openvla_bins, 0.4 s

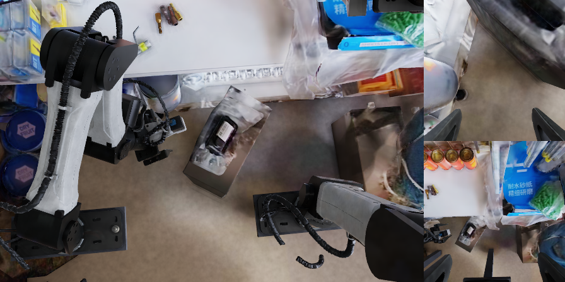R 220 -195 463, -8 -27 96, 100 -6 6, 94. L -126 -11 937, 48 -4 88, 32 94 -13, 80. Camera 1021, 4 -21 -98

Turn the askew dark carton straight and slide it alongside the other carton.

128 128 128 128 128 128 255 148 119 150 130 158 136 214
